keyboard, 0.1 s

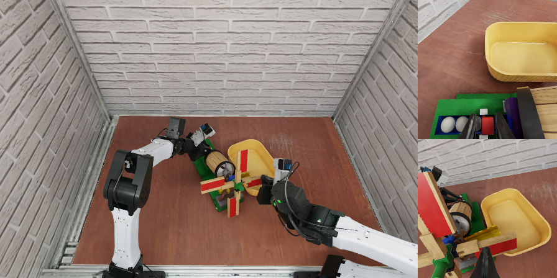R 181 687 397, -24 41 88, 95 28 13, 0. L -1 797 602, 74 58 34, 42 -1 -91, 21. Camera 901, 0 77 63, 100 0 0

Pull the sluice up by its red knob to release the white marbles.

R> a1 f1 w2 L> x1
